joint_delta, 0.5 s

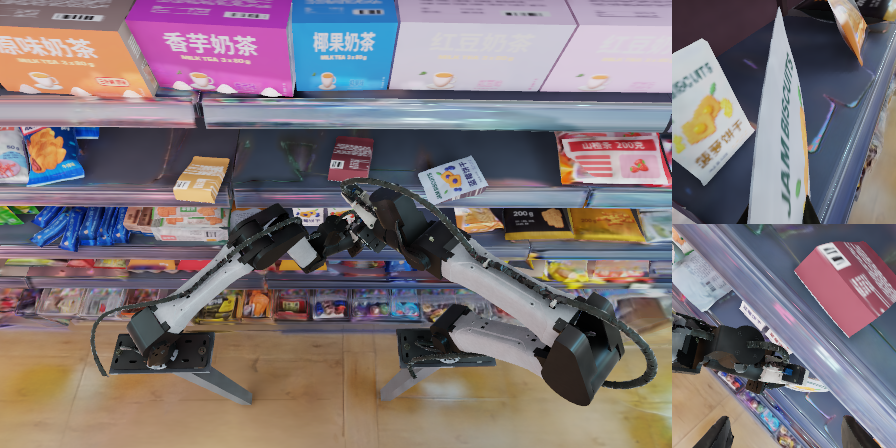R joints 41 57 38 -24 12 -15, 251 -138 385, 68 31 -67, 64 -69 33, 63. L joints -51 168 91 56 7 10, 374 -180 91, 49 -80 -36, -87 -48 -12, 22. Camera -181 -45 1111, 49 -3 -87, -2 -100 2

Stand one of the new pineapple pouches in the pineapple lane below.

R500500500497500500501 L512523548457517515490
